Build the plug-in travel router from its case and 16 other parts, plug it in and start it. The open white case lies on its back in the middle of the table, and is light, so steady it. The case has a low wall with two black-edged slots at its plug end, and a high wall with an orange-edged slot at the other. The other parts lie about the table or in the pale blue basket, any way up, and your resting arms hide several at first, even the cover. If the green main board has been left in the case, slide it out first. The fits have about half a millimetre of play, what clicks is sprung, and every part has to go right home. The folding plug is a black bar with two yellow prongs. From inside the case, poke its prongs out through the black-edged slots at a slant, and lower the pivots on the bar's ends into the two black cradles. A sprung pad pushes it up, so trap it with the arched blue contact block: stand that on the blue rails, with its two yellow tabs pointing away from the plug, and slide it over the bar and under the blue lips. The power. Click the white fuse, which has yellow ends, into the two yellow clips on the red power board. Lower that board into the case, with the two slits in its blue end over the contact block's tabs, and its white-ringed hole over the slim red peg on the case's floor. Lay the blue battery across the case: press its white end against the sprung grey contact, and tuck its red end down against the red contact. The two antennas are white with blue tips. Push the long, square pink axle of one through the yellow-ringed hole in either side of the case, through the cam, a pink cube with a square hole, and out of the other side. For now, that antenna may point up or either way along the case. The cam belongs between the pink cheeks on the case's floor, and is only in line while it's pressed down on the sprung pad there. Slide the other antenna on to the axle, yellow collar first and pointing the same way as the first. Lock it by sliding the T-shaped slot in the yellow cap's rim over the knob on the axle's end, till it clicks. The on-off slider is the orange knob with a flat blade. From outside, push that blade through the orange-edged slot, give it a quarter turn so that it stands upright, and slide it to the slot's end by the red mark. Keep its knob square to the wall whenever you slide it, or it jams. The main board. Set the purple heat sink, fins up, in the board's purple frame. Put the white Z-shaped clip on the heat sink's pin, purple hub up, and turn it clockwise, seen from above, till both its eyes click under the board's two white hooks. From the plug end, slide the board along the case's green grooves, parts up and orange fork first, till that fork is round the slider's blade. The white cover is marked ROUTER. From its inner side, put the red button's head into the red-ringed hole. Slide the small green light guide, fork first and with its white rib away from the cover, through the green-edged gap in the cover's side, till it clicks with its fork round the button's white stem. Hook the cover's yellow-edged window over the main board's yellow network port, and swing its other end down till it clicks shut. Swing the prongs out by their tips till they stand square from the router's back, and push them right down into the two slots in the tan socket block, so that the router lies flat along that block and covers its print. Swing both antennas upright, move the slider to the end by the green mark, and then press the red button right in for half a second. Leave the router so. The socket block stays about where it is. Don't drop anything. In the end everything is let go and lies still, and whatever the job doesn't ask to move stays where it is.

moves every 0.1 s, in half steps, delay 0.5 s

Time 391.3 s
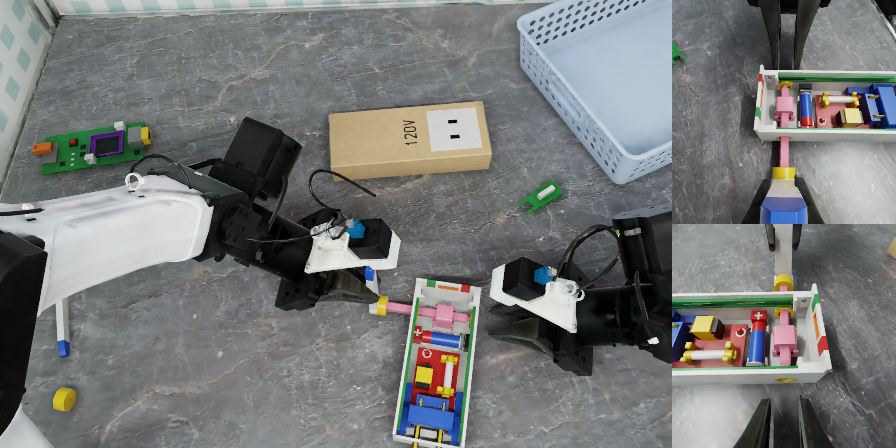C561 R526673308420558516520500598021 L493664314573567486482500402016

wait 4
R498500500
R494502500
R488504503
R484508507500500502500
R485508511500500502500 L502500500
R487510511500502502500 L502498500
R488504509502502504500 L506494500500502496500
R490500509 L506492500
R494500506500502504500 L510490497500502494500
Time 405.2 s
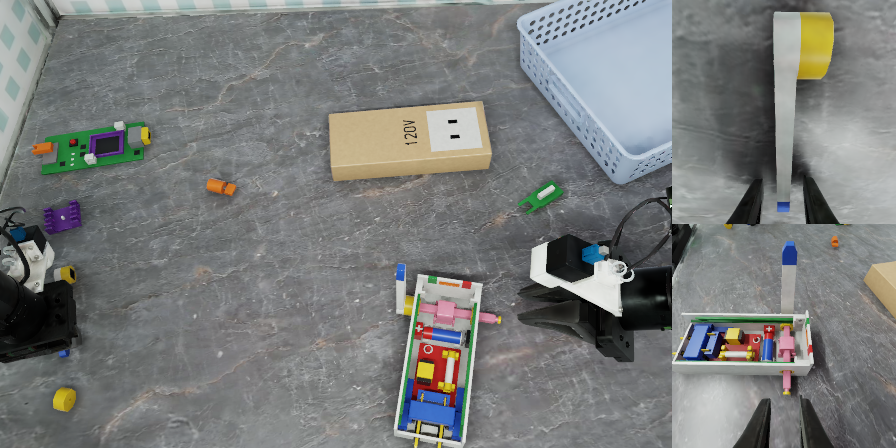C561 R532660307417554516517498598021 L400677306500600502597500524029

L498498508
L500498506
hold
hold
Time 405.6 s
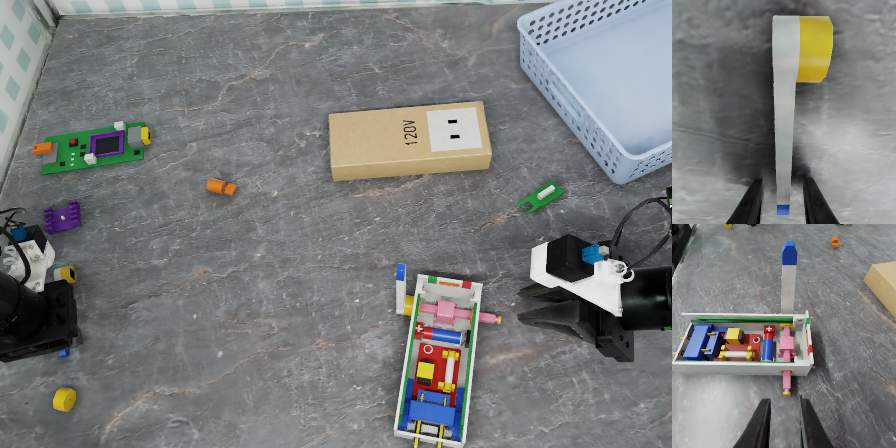C561 R532660307417554516517498598021 L400677306500600503597500524029

hold
hold
L498500502500500500494
L498500502500500500494
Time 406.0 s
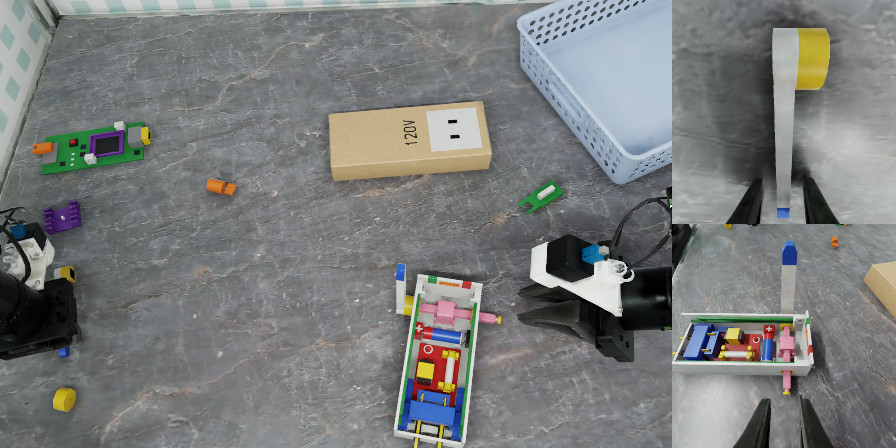C561 R532660307417554516517498598021 L400677307499600504597500523029

L498500502500500500488
L498498502500500500488
L498498502500500500489
L498498502500500500492
L498488502500500500494
L498480502502500500495
L500460504500504504495
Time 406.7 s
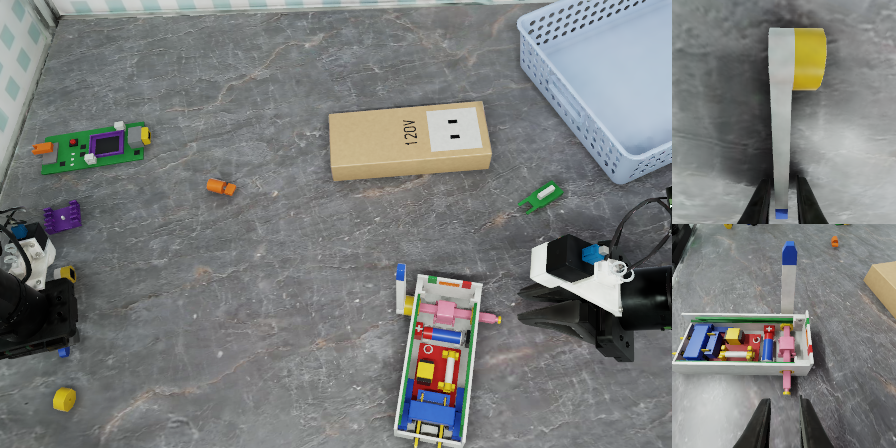C561 R532660307417554516517498598021 L400678307500600504597499523016

L502442504498508504495
L505426512499520510504
L507420516495532516500
L511430513491540521500
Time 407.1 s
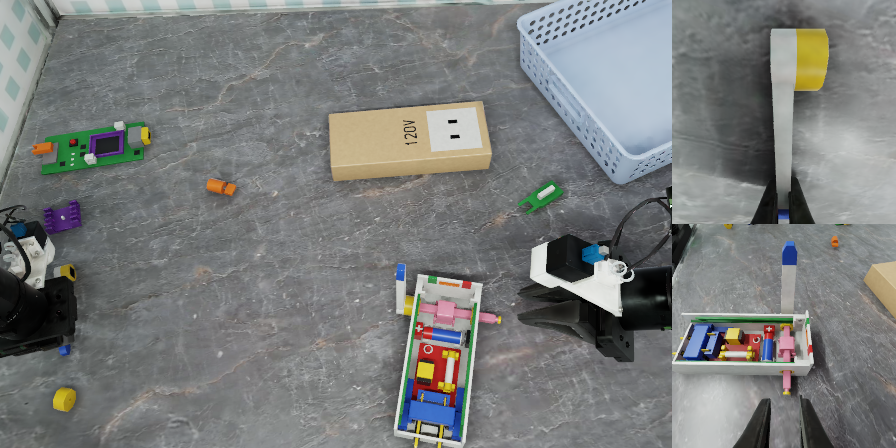C561 R532660307417554516517498598021 L400677308500600504597499523008

L511438511487544525500
L509446510487544527500
L507450512487546527500
L507456516488546529500
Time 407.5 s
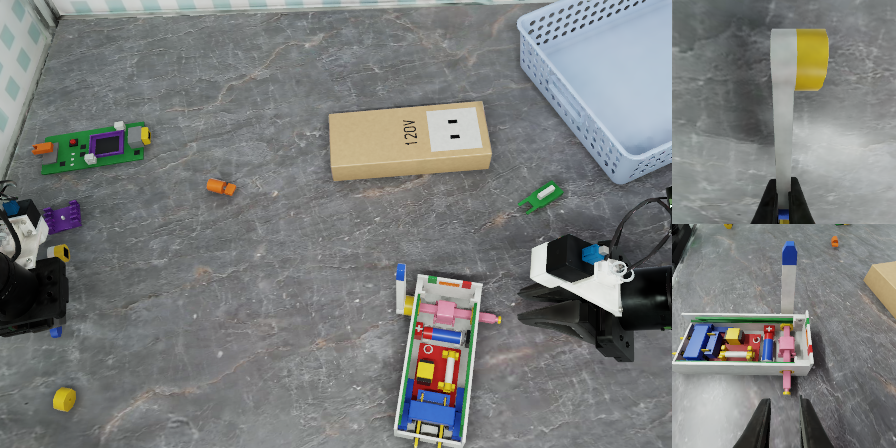C561 R532660307417554516517498598021 L401669312498600506598501518008

L507460518488546529500
L509466522488546531500
L509468522488546531500
L511468525490546531500
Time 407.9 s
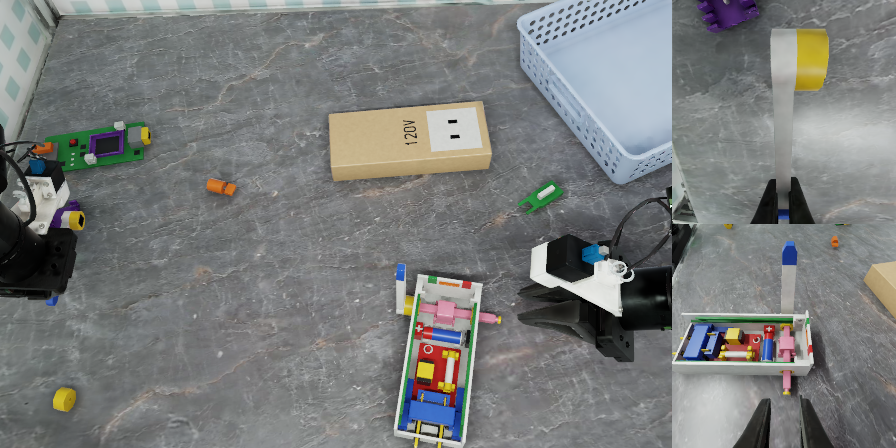C561 R532660307417554516517498598021 L404660317489599506599511495008

L513468527490544531500
L516468529492544532500
L518468529492544532500
L522470529492544534500
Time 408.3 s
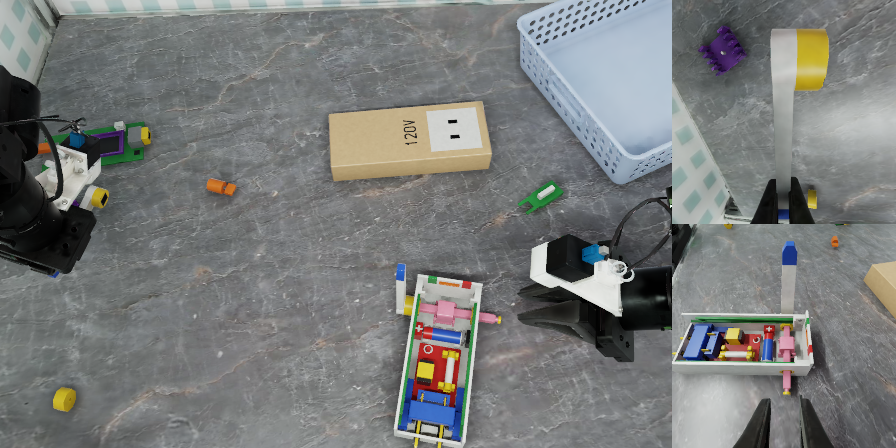C561 R532660307417554516517498598021 L408653323479597508593522470008

L524468531492544534500
L526468531494544536500
L528468529494544536500
L530468528496544536500
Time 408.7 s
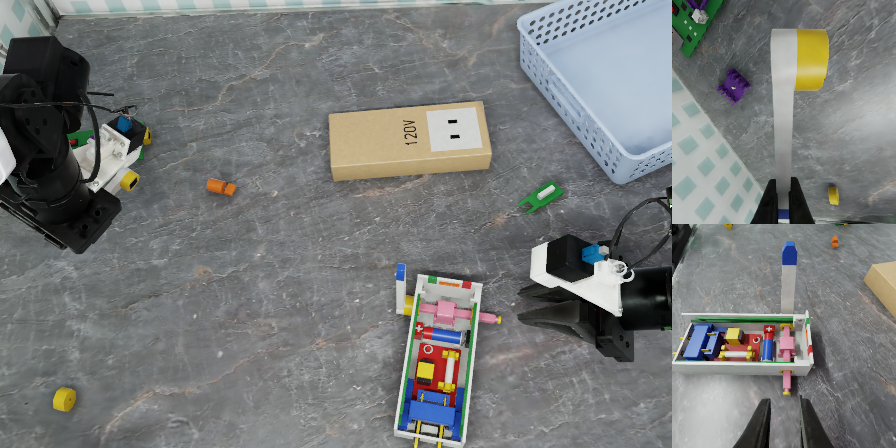C561 R532660307417554516517498598021 L413649329469594512579532448008

L534468530496542536500
L538468530496542538500
L540466530498542538500
L544468528498542538500
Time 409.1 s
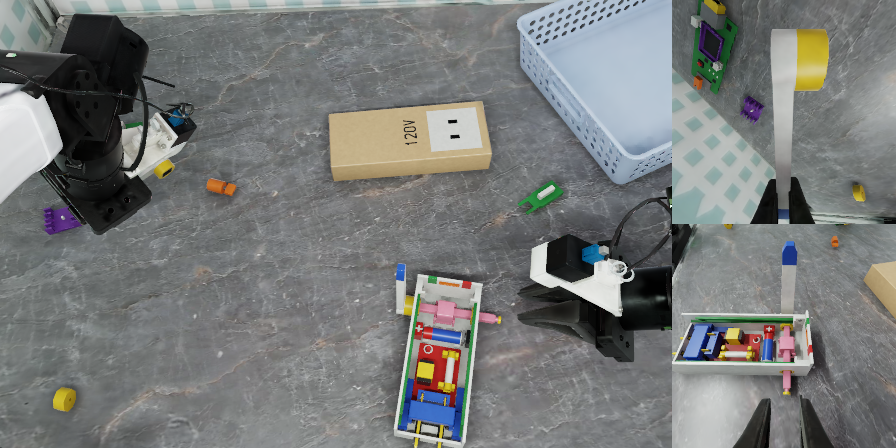C561 R532660307417554516517498598021 L420645335461590519559540430008

L545466526500542538500
R512496503500506500500 L551466525502540540500
R526492507500512500500 L553466523502540540500
R553486511500524500500 L553466521504538540500
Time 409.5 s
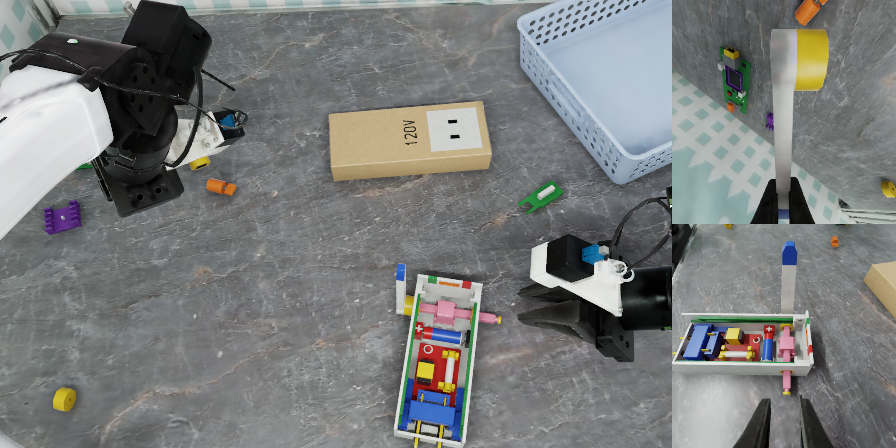C561 R532660307417554516517498598021 L429642340454584528534546418008

R571480510500532500500 L553466519504536540500
R560486501500528500500 L535470516506526532500
R561494489494528500500 L539470514508526532500
R567498484492532502500 L545470512508528532500
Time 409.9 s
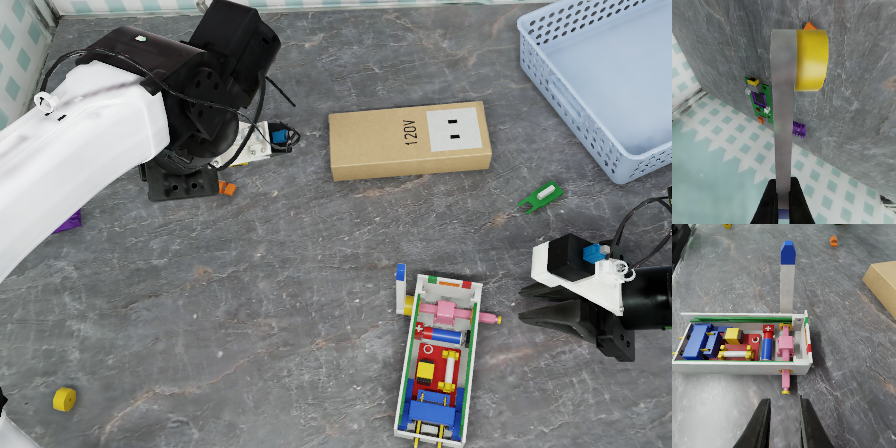C561 R533660308418554517519498598021 L440638344450577539507548413008

R557500485492528502500 L539472514509522528500
R541492488492518500500 L553472511510526530500
R528486493490508501500 L561470509512528533500
R518488493490504501500 L544472508511522527500
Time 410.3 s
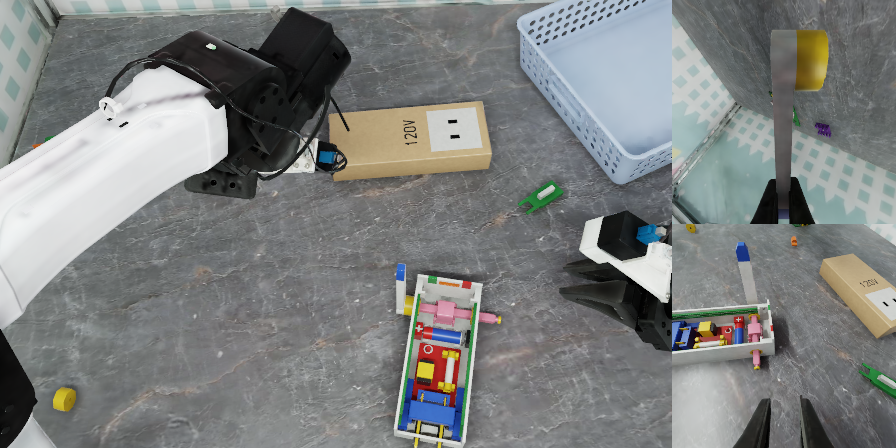C561 R544655312422553532535494594021 L450635345448570549482547414008

R497474510492488496500 L552472503512524529500
R471472516488472497500 L556470501514526531500
R471478514490472497500 L546472504513520527500
R464482510488468495500 L558474497513522527500
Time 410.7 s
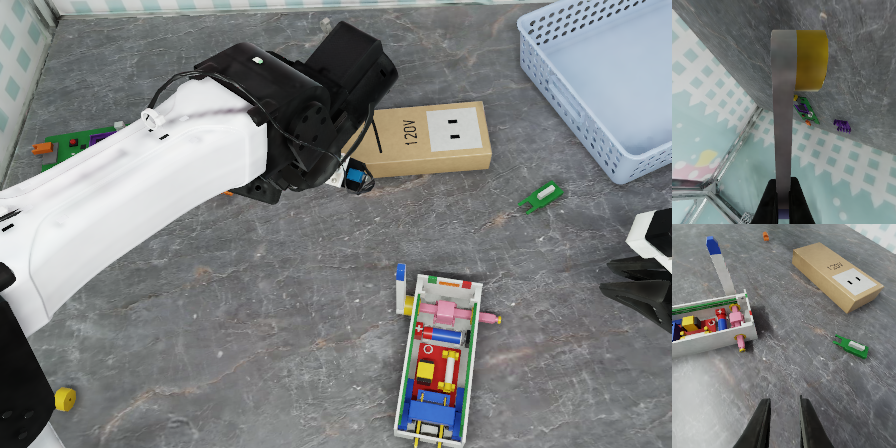C561 R553654312427554542548496588021 L459633346449564558464545418008

R458484502486464495500 L562472495516524529500
R460486502486466497500 L552472497515520527500
R460486502486466495527 L557476489518522529500
R458488494484464495527 L563474487518522529500
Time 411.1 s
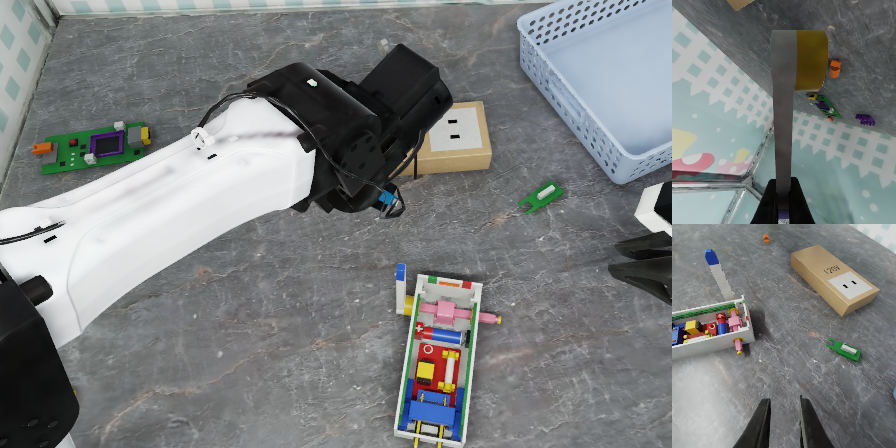C561 R553649317426556537544498590021 L469631345451556567447542426008

R458490494486466495515 L555474489517520527500
R457492490484464495500 L563478481519520527500
R455494486482464495500 L563478477522520529500
R459496486484466495500 L559480479521518527500
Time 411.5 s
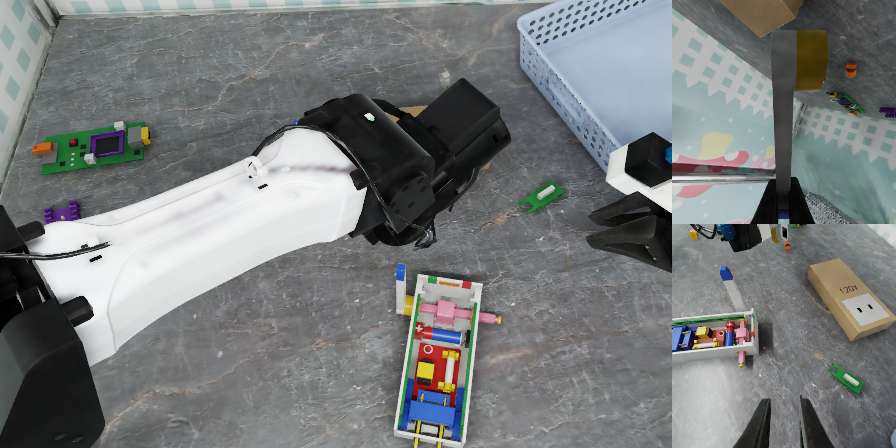C561 R548645322422558523528500596027 L480630343456549575433537436008

R457498482484464495500 L563484473521520527500
R457498476482464495500 L562484469523520527500
R457498478482464495500 L558486467523518525500
R462504472482470495500 L552496465521516525500
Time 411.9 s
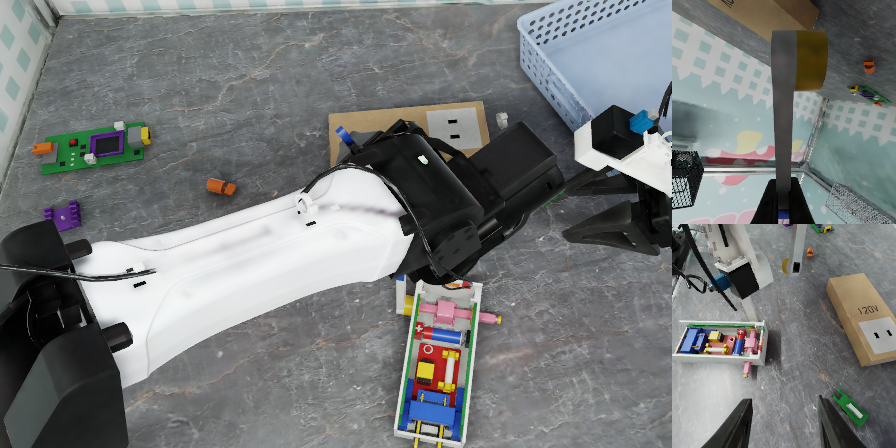C561 R541642326420559507511503599047 L490629339461541583421531447008

R472508467484476495500 L538504470519510525500
R480510465484482495500 L527508475519508523500
R484510471486486495500 L519508479517506519500
R487510475488488493500 L515502483517504515500
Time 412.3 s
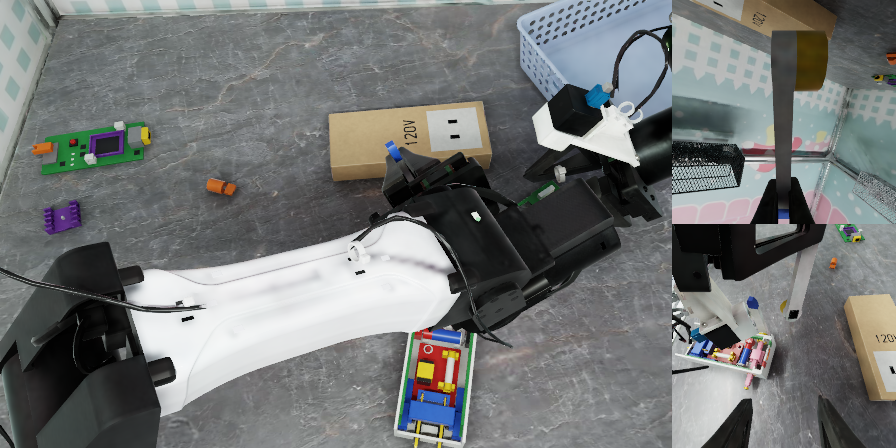C561 R533639328420559491493506600047 L502629333469532590411525461008

R489510477490490495500 L511498487515502513500
R493510478490492495500 L504500492515500511500
R493512478490494493500 L502502492513498511500
R491516478490494493500 L500504492513498509500
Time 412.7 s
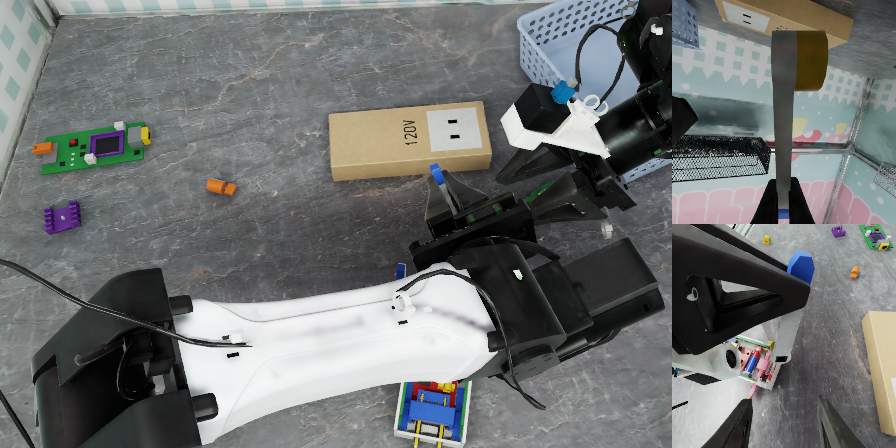C561 R528639327421559481482509598047 L510630328475525594406519470008

R489518479490494493500 L501504490513500509500
R489520479490496495500 L503500488513500509500
R491522482490496495500 L501500490513500509500
R495522482490498493500 L498496492512498507500
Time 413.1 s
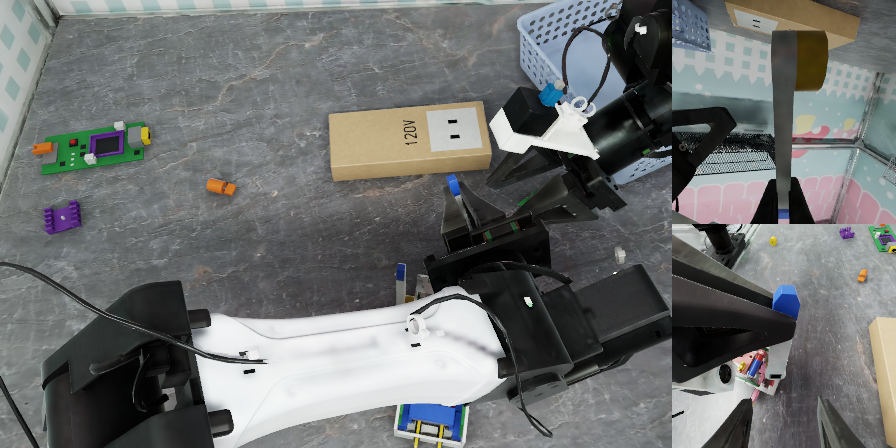C561 R526640326422558478479509597047 L513631326478522595405516474008

R497520482490498493500 L494498496510496507500
R499520482490500493500 L490500499510496507500
R501518482490500493500 L490500499508496508500
R501518482488498493500 L490496499510496505500
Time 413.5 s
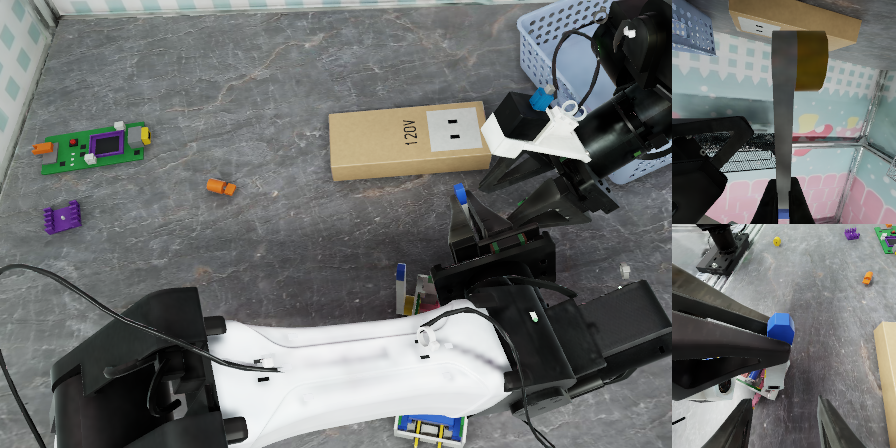C561 R524640325422558476477509597047 L515633324479520596404514476008

R501516482490498495500 L490496499510496505500
R501514482490498495500 L490498499508496506500
R503512484490500495500 L494498498504498504500
R503508490494500496500
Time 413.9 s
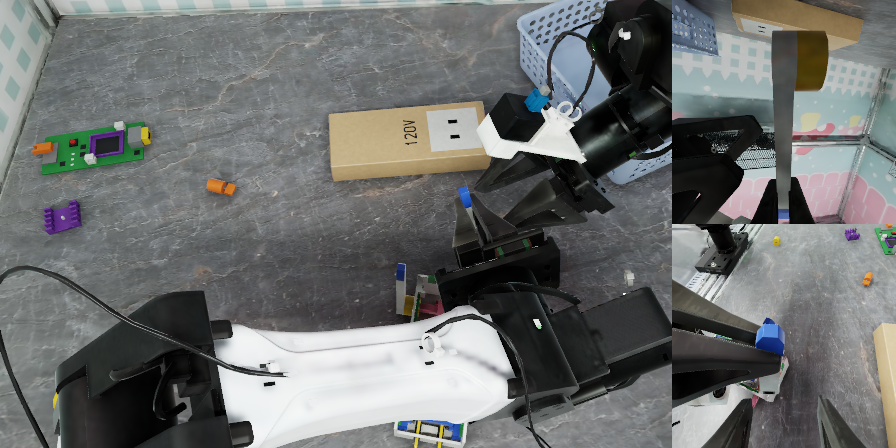C561 R523640326423559476477509597047 L516633324480519596404514477008

R504504494
R502502498
hold
hold
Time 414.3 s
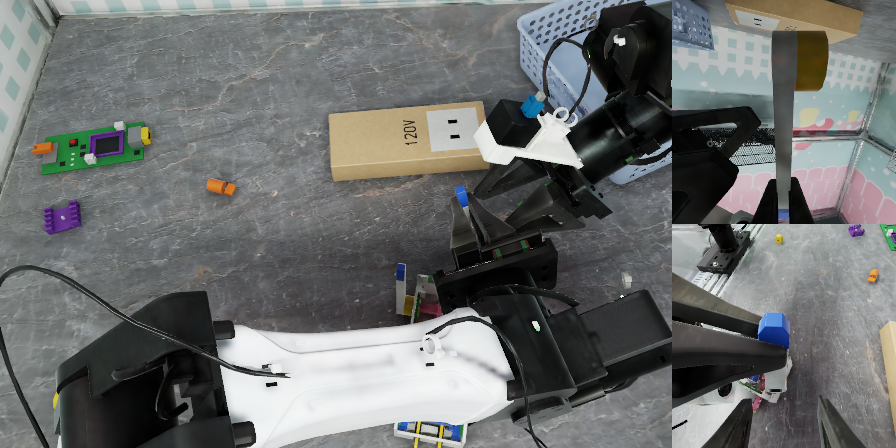C561 R523642324423559474476511597047 L515632324478516596404513476008

hold
hold
hold
R496502498
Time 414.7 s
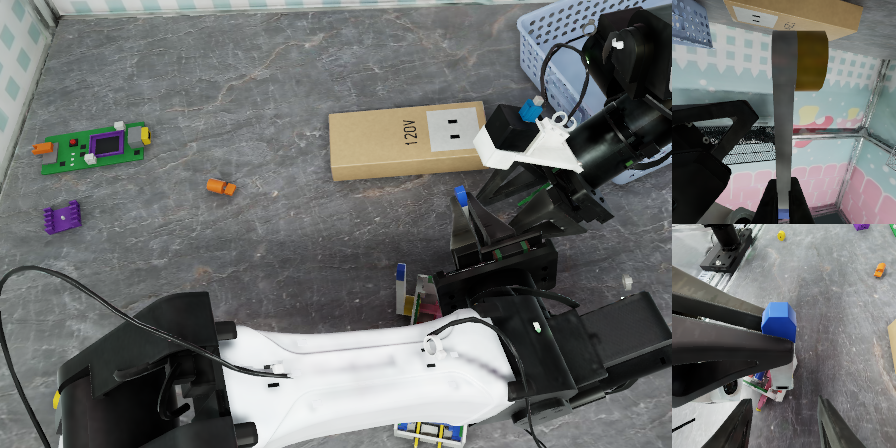C561 R523642323424559473477514596047 L515632324478514596404513476008

R492504496
R484510493
R478510493504502500500
R478508497506502500500
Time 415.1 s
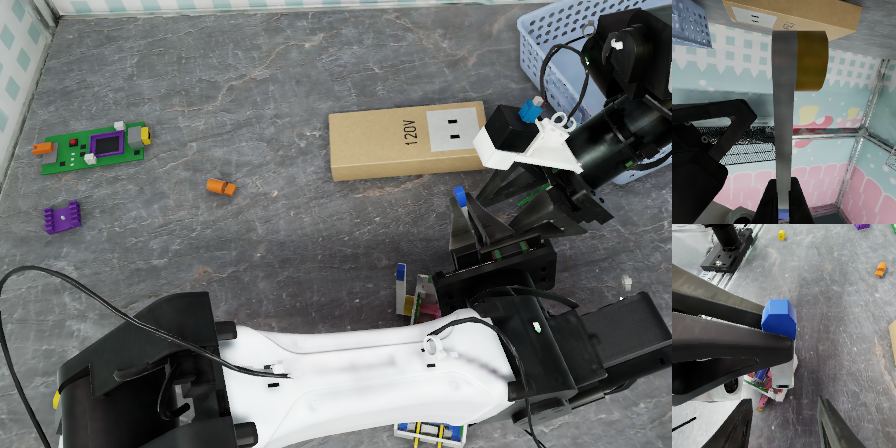C561 R523643323424559473477514596047 L514632324477515596404512476008

R480502503508502502500
R482494509512502503500
R484494507512502503500
R486490505510502503500
R486488505510502503500
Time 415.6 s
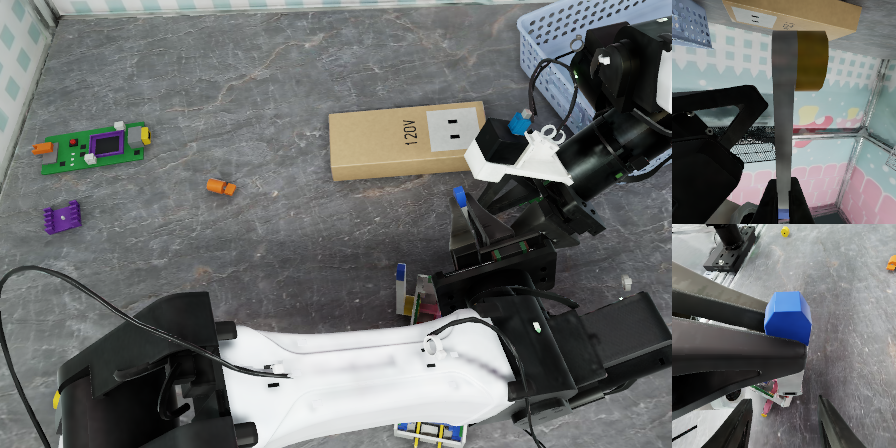C561 R521646321425559470477519595047 L514632324477515596404512476008

R484486507512502505500
R488484507512502505500
R490480509512500505500
R493474510514500505500
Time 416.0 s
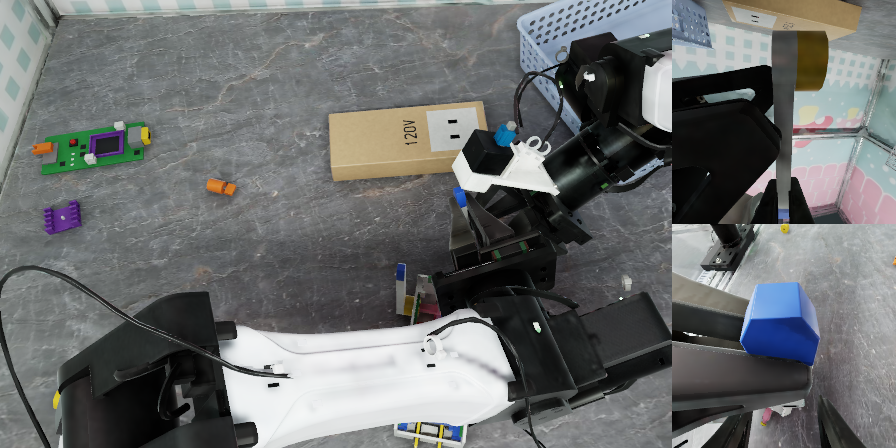C561 R519648320426560470477520595047 L514632324477515596404512476008

R493474510512500505500
R493474510512500505500
R493474510512500505500
R494476508512500505500
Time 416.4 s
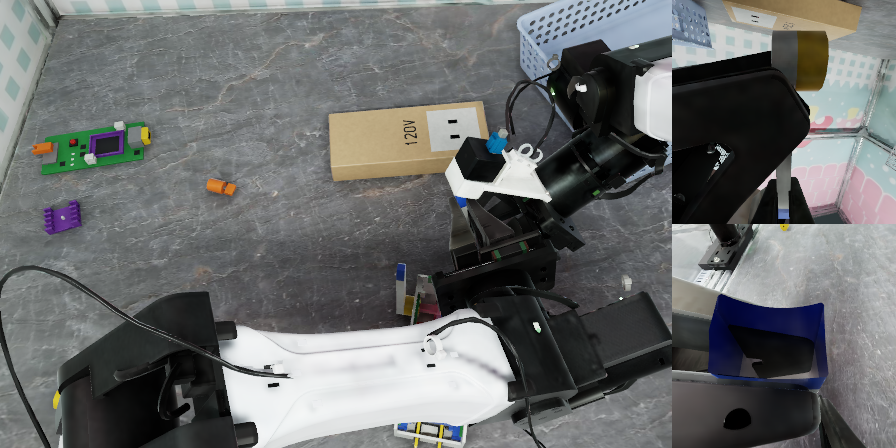C561 R518650319426560470478520595047 L514632324477515596404512476008

R494480508510500503500
R496488506506500504500
R498496504
R498500502
R498500502500500502494
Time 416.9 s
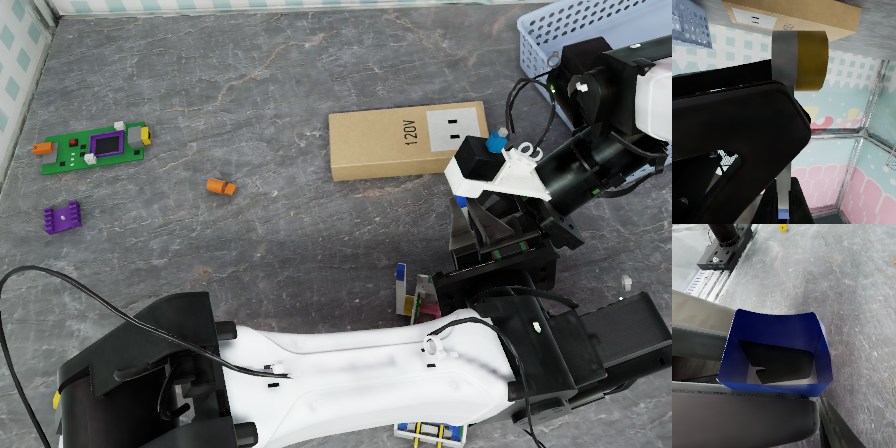C561 R518649320425560471477518596047 L515632324478515596404512476008

R498500502498500502494
R500500500498500500488
R500500500498500500488
R500502498498500500488
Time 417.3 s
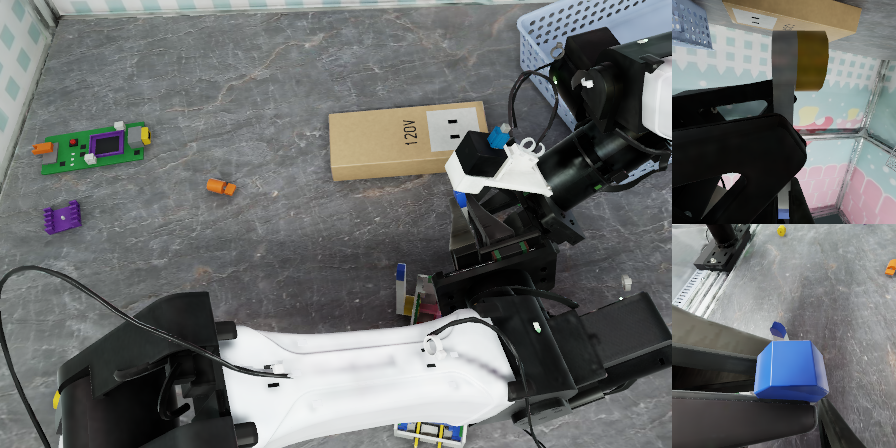C561 R517647320425560473477514596047 L515632324478515596404512476008

R500502496496500500488
R500504496496500500488
R502504496498500500488
R502504498498500500489
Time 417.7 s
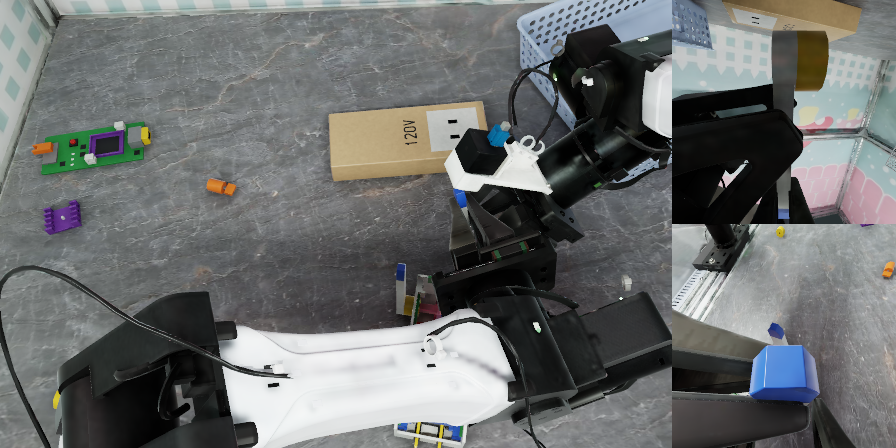C561 R517647321425560474477513596036 L515632324478515596404512476008

R502504496498500498490
R502504496498500498494
R502504498498500500494
R502504498498500500494
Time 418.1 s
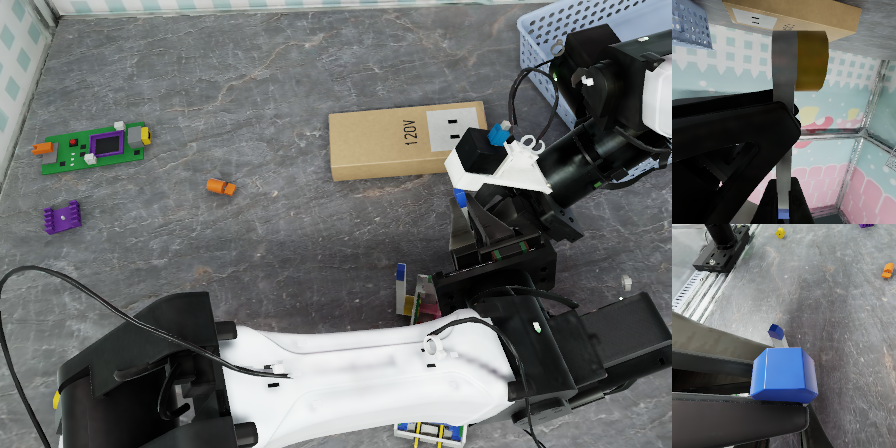C561 R517646321424560474477513596019 L515632324478515596404512476008

R502504498498500500504
R502504498
R500504498
R500504496
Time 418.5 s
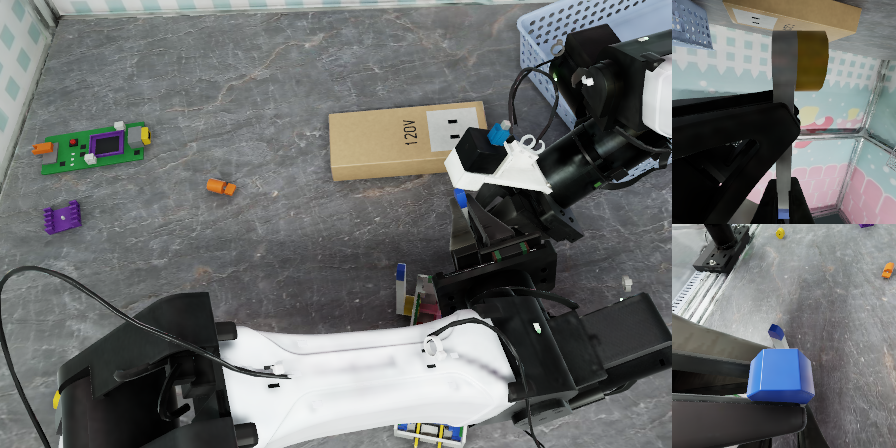C561 R517646321424560474477513596017 L515632323478515596404512476008

R500504496
R500504498
R502504498
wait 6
L500498502502500500514
L500498500502500500511
L500498500502500500506
R498498504 L500496500
R498496504 L498496500
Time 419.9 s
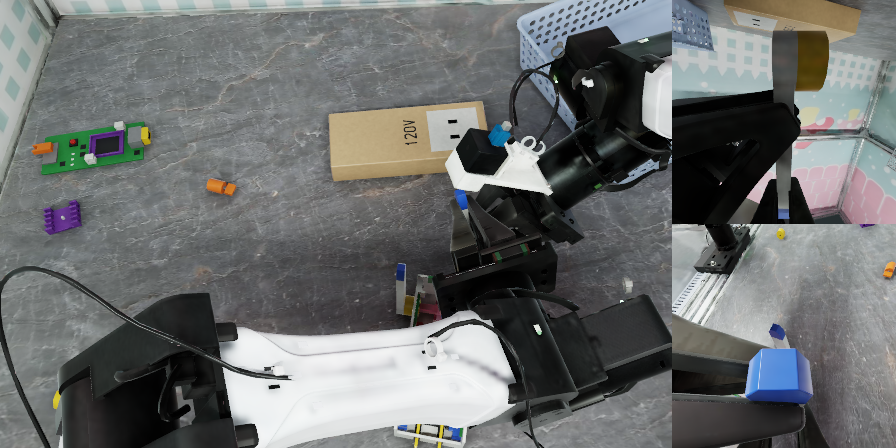C561 R517647321424559473477514596017 L515632323478515596404512476008

R500496504 L498496500
R500496504 L498496500
R498496504 L498496500
R498496504 L498498498
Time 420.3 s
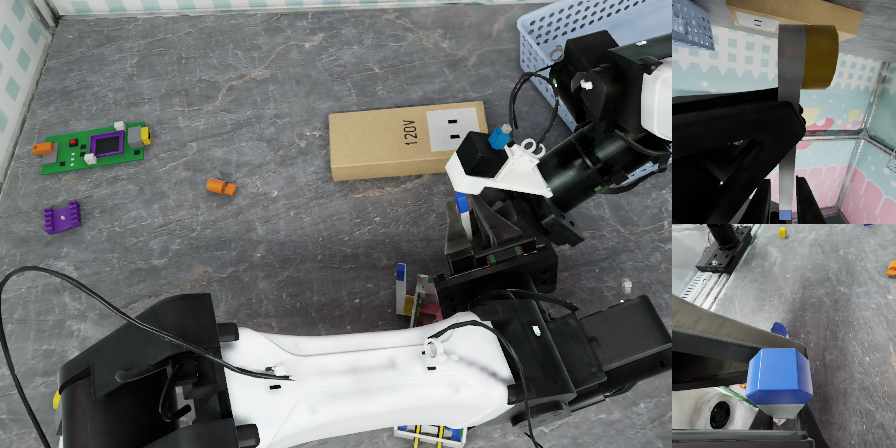C561 R517647320424559473477515596017 L515633323478515596404513476018

R500496504 L500498496
R500496504 L500498492
R500496504 L501496488
R500496504 L503496486
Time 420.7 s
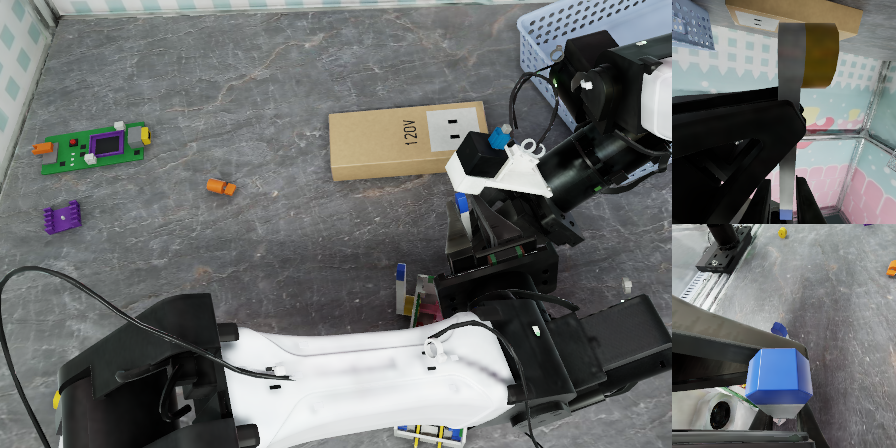C561 R517647320424559473477515596017 L515633323478515596404512476018

R500496504 L507494484
R500498504 L507500484
R500498502 L507508484
L507514484
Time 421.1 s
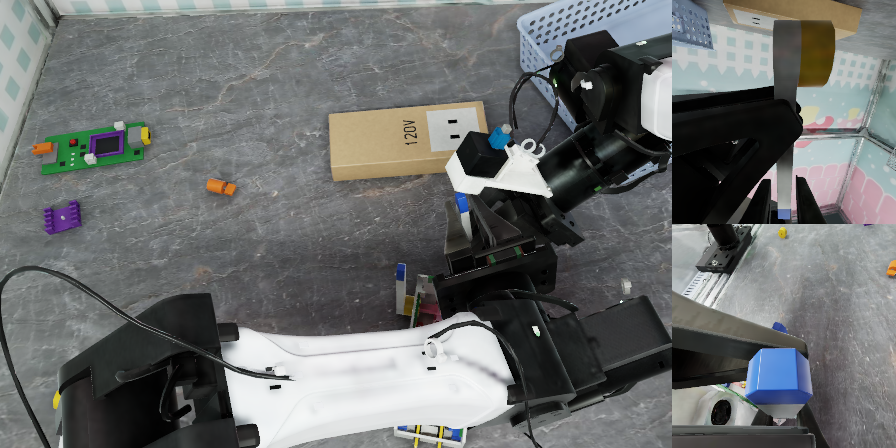C561 R517647320424559473477515596017 L514633323478514596404512476018

L507514482
L505512482
L505510482
L503510482
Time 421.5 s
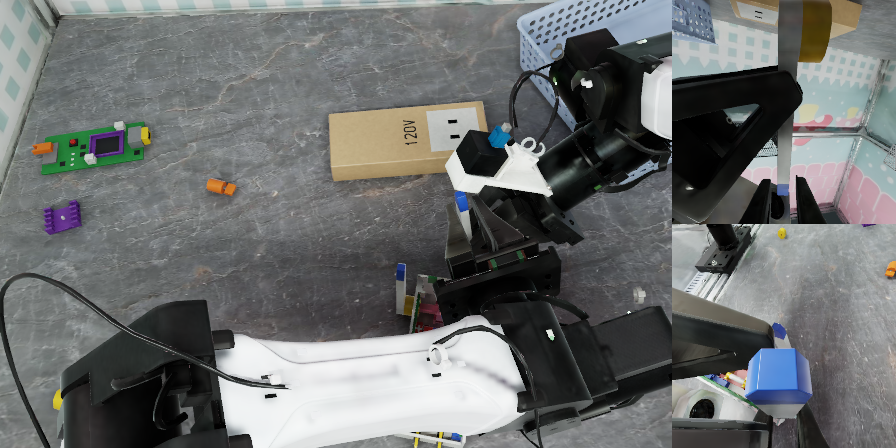C561 R517647320424559473477515596017 L515630321478514597404515476018

L503512482
L501512482498498506500
L501510482498498506500
L501510486498498506500
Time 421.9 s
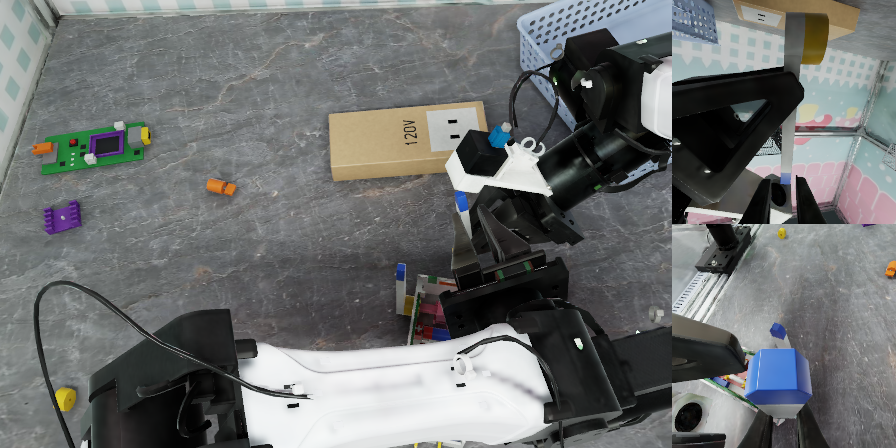C561 R517647320424559473477515596017 L516630318478515597404515476018

L497512488498500506500
L498512492498500506500
L498514494498500506500
L498514496496500508500
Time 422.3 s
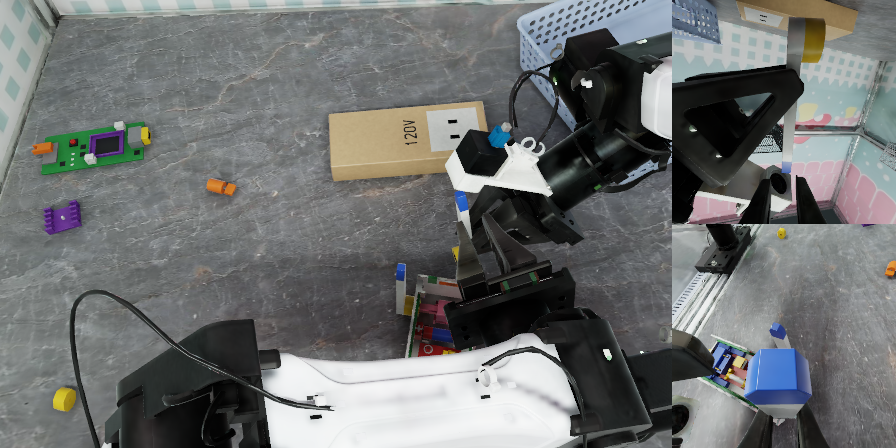C561 R517647320424559473477515596017 L517629316478514597404516476018

L498514496496500508500
L500514496496500508500
L500514496496500508500
L500514498498498506500
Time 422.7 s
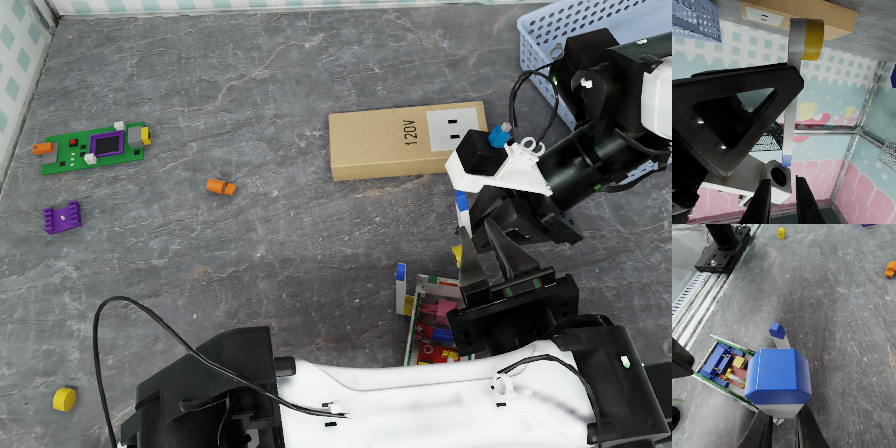C561 R517647320424559473477514596017 L517629315478514597404516476018

L502510498
hold
L498496500
L498496500
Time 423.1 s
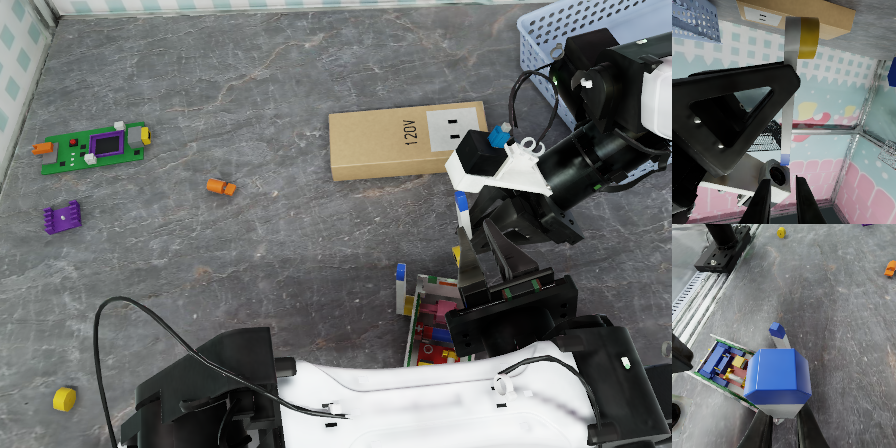C561 R517647320424559473477514596017 L517629314478514597404515476018

hold
hold
hold
hold
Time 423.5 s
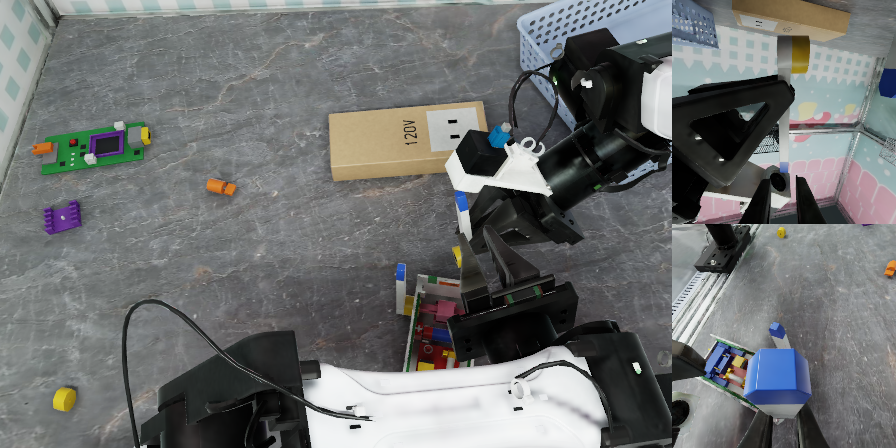C561 R517647320424559473477514596017 L517631314477514596404512476018

hold
hold
hold
R512496501502506502500 L496502492494500494512
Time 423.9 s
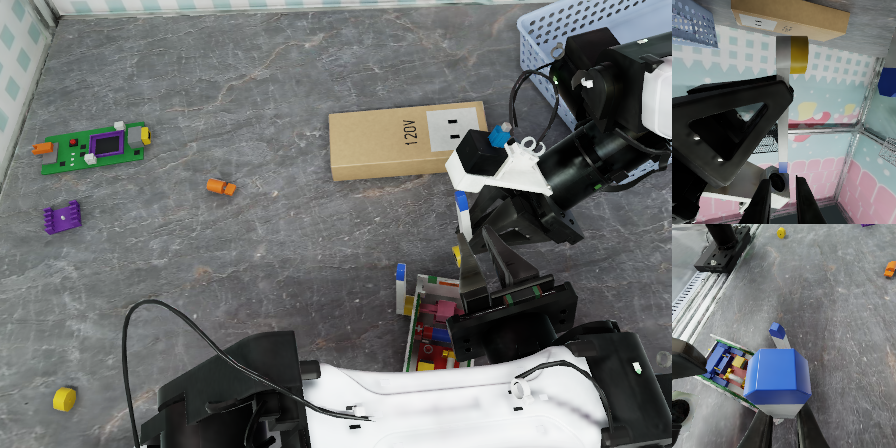C561 R517647320424559473477514596017 L517631314477514596404512475018

R524492503502512502500 L491508484490498493512
R548494493504524508500 L478520465479494485507
R568500490507534512500 L465528448469490480500
R569522480509538514500 L453532436463486478500
R559536481511536517500 L444532435459480478500
R532532490511524515500 L453524452469482484500
R522542493511518515500 L452528457469480486500
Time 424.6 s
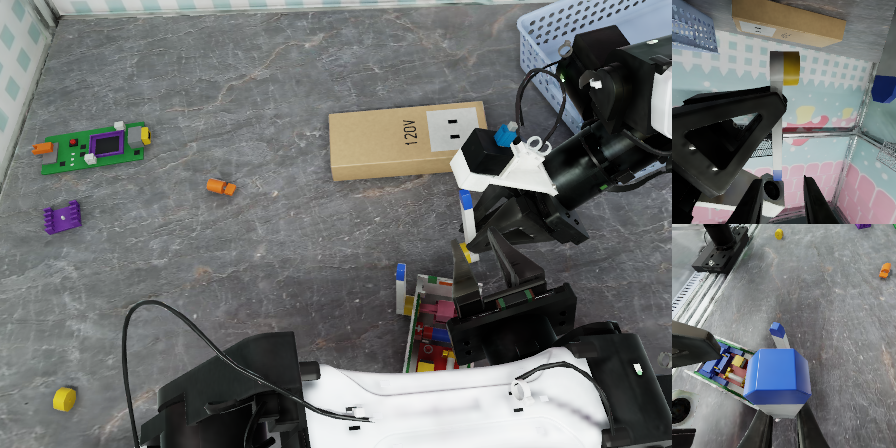C561 R519646320423560477480512597017 L517633313477518596404513474029

R520550493513518515500 L450530455469480486500
R521552485509516516500 L454526456471480488500
R519554485511516513500 L455522454469478488500
R517556487513516513500 L453524452467476486500
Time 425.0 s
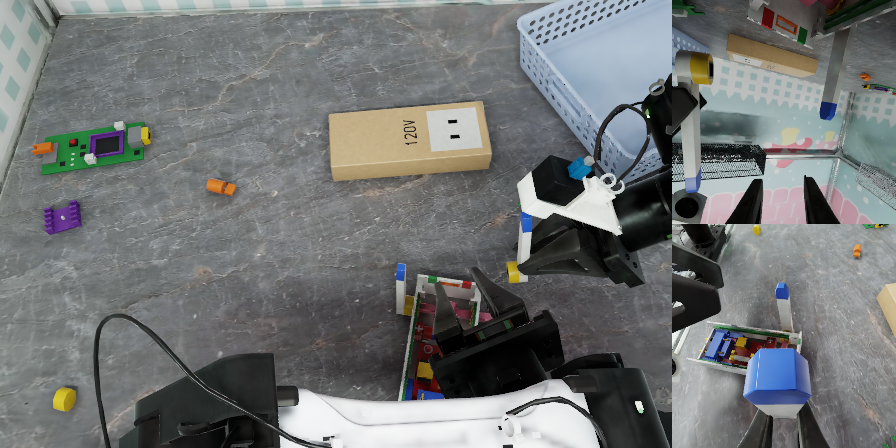C561 R532649315419558494499509600017 L512637304474535590408518467029

R513548487513512513500 L456522458471478490500
R505542490511510513500 L452522455469474490500
R496534494513510513500 L451524453465470486500
R482526495509506512500 L447526447461466486500
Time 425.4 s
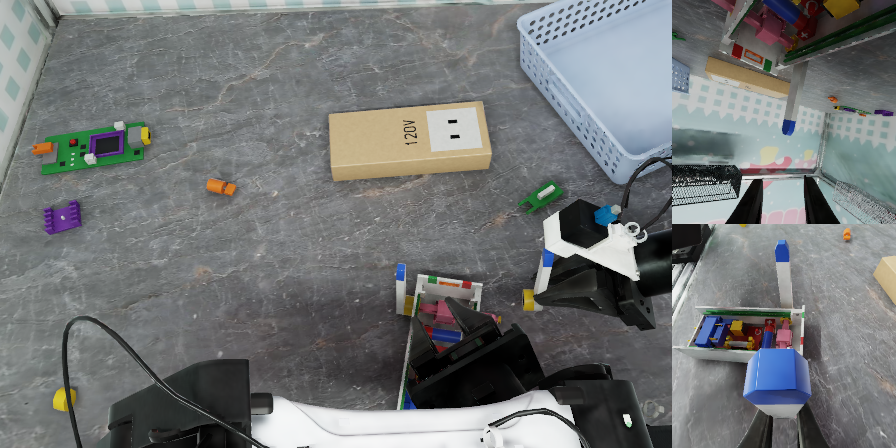C561 R536659311417556504509506599017 L507641299470550581413520456029

R472516499505502510500 L447524445459464484500
R470502510504500508500 L453524444459464484500
R474502505502500508500 L455524448457462484500
R484506497498502506500 L463522448457462484500
